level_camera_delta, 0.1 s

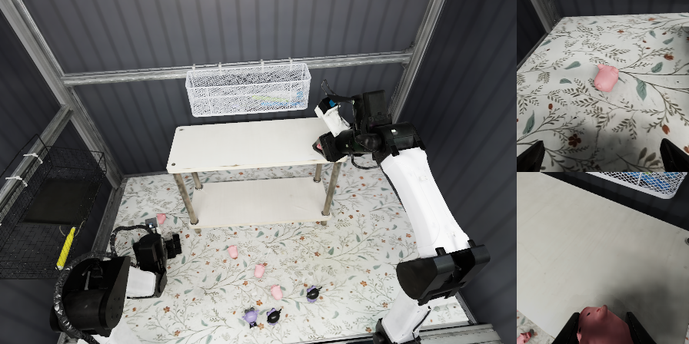R 155 495 571, -44 61 66, 82 -2 57, 39. L -369 826 484, -30 45 84, 95 10 29, 94. Camera 874, -3 72 69, 100 4 0

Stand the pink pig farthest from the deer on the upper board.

R489508509501494503495 L500500500
